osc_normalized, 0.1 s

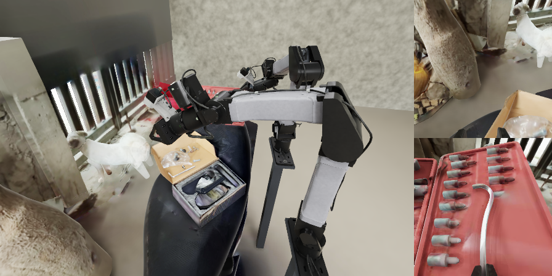R 202 -475 164, 88 -11 -46, -5 -99 14, 5. L 449 59 256, 79 -29 -54, -36 -93 -1, 27. Camera 235 607 625, 9 -82 -56, -99 -11 0

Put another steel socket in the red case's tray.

[0.000, 0.000, 0.000, 0.000, 0.000, 0.000, 1.00, -0.012, 0.022, -0.008, 0.002, 0.006, 0.007, 0.39]
